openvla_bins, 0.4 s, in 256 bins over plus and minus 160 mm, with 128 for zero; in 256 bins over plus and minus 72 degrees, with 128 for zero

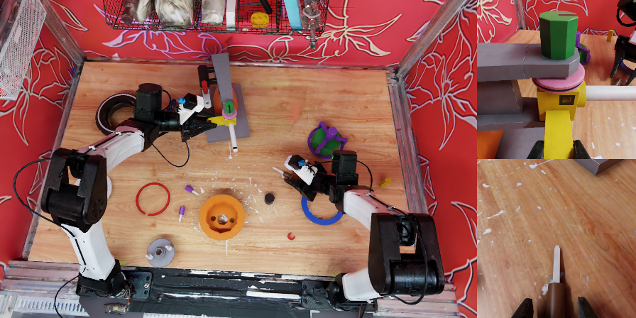R 161 51 913, -65 -15 74, 51 -82 28, 36. L -77 -109 869, 95 -4 30, 15 91 -38, 21. Camera 890, -1 -38 -93

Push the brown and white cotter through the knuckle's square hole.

128 128 128 128 127 128 100 128 128 128 128 128 128 56
